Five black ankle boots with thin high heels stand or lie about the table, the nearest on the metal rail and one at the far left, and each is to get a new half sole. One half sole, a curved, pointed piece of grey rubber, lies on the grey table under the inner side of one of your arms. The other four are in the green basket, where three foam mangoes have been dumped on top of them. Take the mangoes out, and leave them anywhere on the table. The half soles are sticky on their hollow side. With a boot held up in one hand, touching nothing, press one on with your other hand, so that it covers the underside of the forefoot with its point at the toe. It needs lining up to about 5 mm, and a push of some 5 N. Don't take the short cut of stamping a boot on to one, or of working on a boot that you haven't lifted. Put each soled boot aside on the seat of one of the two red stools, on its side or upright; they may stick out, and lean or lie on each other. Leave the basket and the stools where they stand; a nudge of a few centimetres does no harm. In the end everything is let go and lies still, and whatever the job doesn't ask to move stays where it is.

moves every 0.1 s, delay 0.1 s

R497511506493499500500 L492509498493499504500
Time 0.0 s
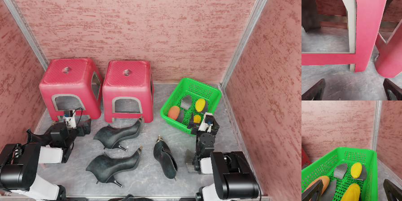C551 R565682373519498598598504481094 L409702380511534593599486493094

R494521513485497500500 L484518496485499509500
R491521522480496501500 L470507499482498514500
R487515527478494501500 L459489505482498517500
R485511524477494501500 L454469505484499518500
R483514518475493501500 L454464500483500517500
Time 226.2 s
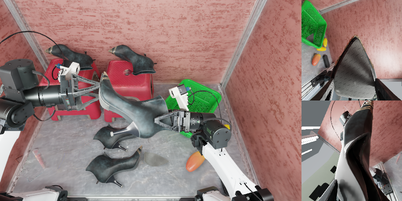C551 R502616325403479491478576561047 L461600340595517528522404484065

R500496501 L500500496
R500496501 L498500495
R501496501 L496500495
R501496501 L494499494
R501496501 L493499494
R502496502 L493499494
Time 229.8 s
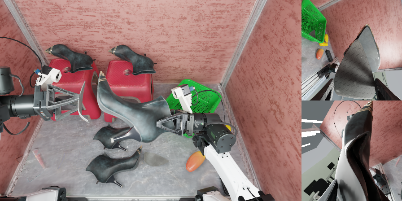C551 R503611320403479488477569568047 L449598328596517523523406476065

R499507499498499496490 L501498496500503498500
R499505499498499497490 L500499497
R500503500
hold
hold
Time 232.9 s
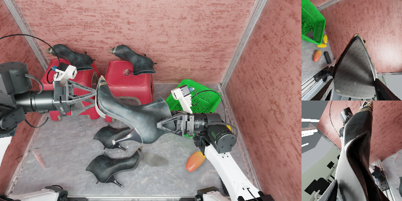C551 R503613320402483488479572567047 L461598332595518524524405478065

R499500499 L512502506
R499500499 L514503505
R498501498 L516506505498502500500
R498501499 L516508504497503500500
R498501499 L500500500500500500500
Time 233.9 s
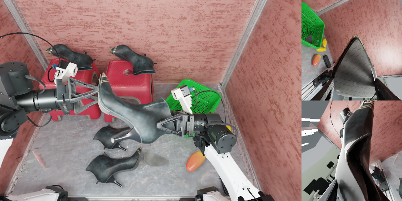C551 R503613319402482488479570568047 L462596333595516528523406476065

L503500499501502500500
L504500498500503500500
L504501498500505500500
L505501498500507501500
L506501498499508501500
L506502497499509501500
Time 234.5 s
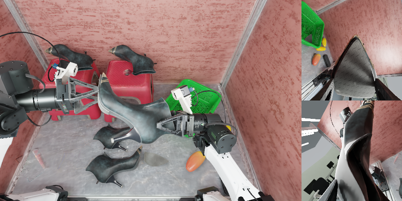C551 R503613319402482488479570568047 L462596333595517526523406476065

L506504497499509501500
L506504496499509501500
L506505496498509501500
L507505496498510501500
L507505495497511500500
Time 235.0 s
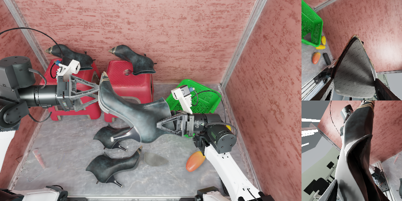C551 R503613320402482488479571567047 L462596334596518521523406474065

L508505494497511500500
L509504495496510500500
L510503495496510499500
R500500498 L512503495496509499500
R500500498 L514504495497508499500
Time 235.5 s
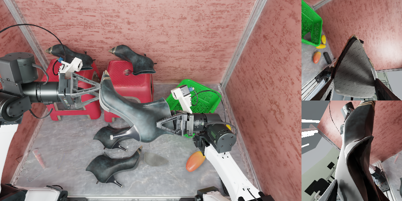C551 R503613320402482488479572567047 L463596335597518518523407473065

R500500498 L514504495497507499500
R500500498 L517505495497507499500
R499500498 L500500500500500500500
R499500498 L500500500
R498500498
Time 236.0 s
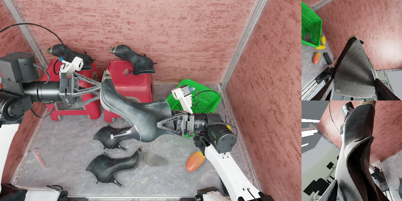C551 R503613320402482489479571567047 L463596336597518518523407472065

R499500498 L501499499
R499500498 L502499499
R499500498 L502499499
L502499499
L502499499
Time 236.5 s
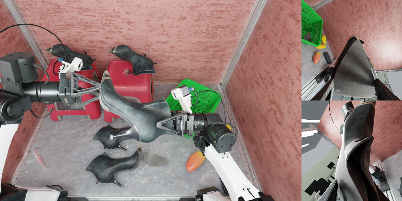C551 R503613320402482488479572566047 L463596336596519519523407473065

L502499499
L501499498
L500499498
L499499497
L499499497
L498499496
L498498496
L498498497
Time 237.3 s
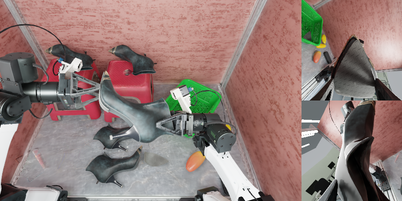C551 R503613320402482488479572566047 L462596335597519518523406473065

L498498497
L498498497
L499498497
L499497497
L499497497
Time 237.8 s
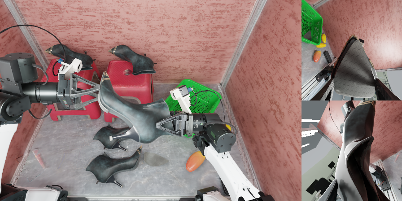C551 R503613319402483487479572566047 L462596335597519517523406473065

L499497498
L499497498
L499497498
L499497498
L499498499
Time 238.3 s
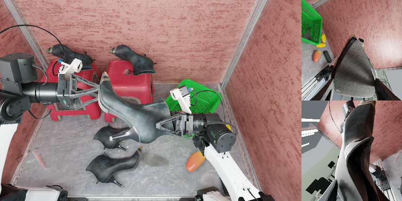C551 R503613319402483487479572566047 L462596335597519517523406473065

L499498499
L499498499
L500498499
L499498499
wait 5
L500499501501499500519
L500499501501499500519
L500500501501499500511
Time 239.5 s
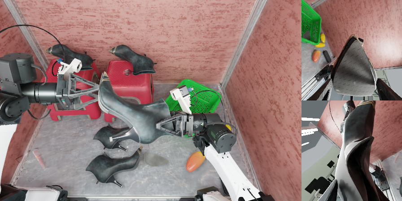C551 R503613319402483487479571567047 L462596334597518516522407472077

L501501504
L501503505
L501504506
L501504505
L501504504
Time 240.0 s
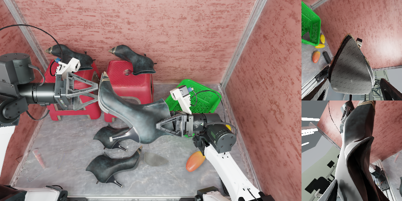C551 R503613319402483487479571567047 L462595333597517517522407470083

L499505501498501501508
L497506499497502501508
L494504499497502501508
L492502496
L493499495500502500500
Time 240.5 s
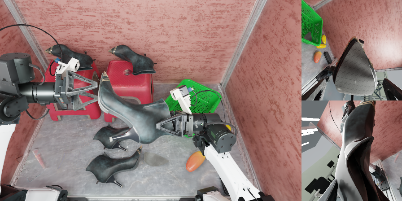C551 R503613319402483487479571567047 L460596335597518518523407473093

L495497493
L497498493
L499498492
L500499493
L500499494
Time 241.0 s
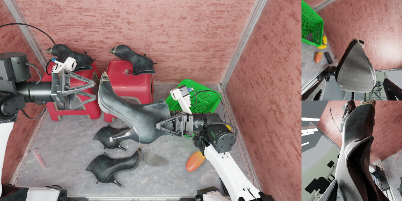C551 R503613319402483487479571567047 L458595335596518519523407472094

L500499494
L500499495
L500500497
hold
hold
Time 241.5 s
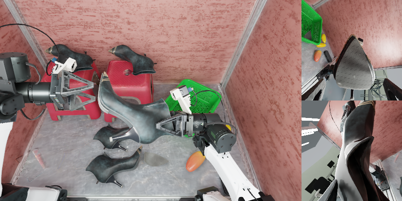C551 R503613319402483487479571567047 L459595334597518516522407472094

hold
hold
L494502492498502500500
L488505484497505500500
L480503485498504500500
L477500488500503500500
